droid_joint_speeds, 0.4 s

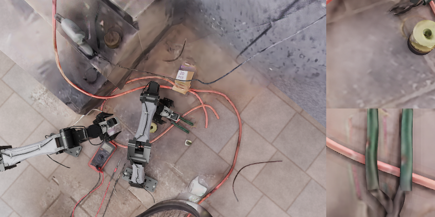R joints 14 129 108 -80 37 112, 405 -239 85, -2 -61 -79, -100 6 -2, 92. L joints -49 70 55 -31 -6 -6, 246 -13 191, 53 -45 -72, -65 -76 0, 91. Camera 339 -234 1205, 7 3 -100, 41 -91 0

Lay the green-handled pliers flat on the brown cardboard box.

[-0.01, 0.00, 0.01, -0.01, -0.01, -0.01, 0.00, 0.00, 0.00, 0.00, 0.00, 0.00, 0.00, 0.00]
